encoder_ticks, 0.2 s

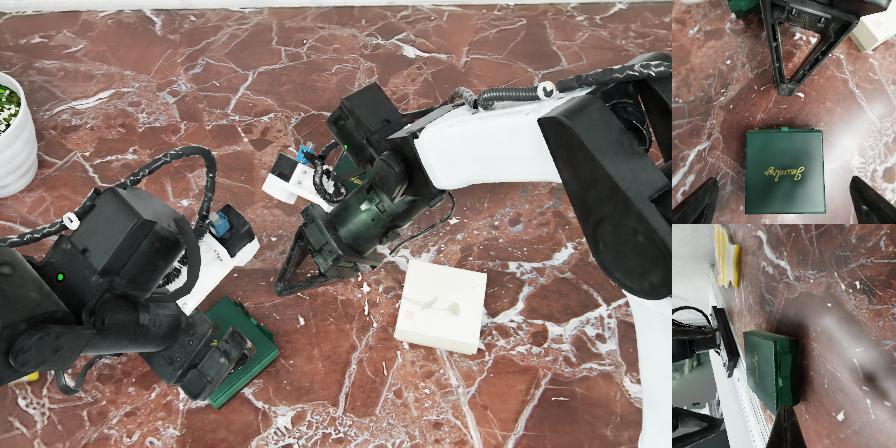R joints 36 118 71 -27 -53 9, 246 38 58, -35 74 -57, 38 -44 -81, 0. L joints -46 63 33 -27 0 0, 188 106 95, 37 -40 -84, -73 -69 0, 94. Camera -119 -12 727, 55 0 -83, -1 -100 0
2452,3395,2853,1742,1440,2153,0,1527,2762,2424,1739,2045,2052,94

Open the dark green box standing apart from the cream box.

2455,3397,2853,1740,1431,2155,0,1527,2762,2423,1736,2044,2051,95
